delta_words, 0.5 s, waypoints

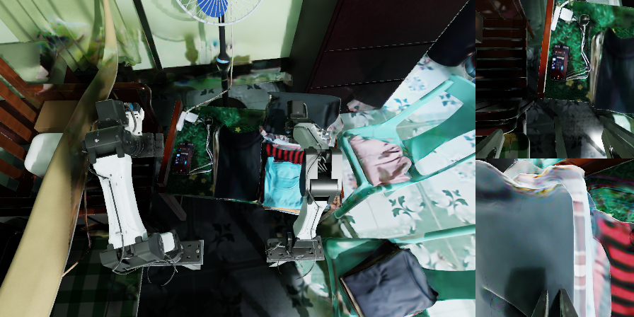R 281 892 581, 40 81 43, -15 52 -84, 14. L -275 670 385, 0 88 47, 100 -2 4, 95. Camera 1573, 1 89 46, 100 -1 0

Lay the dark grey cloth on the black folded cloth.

R left 4 down 8 near 5 tipnear 2 ccw 1 tipleft 1 close 14
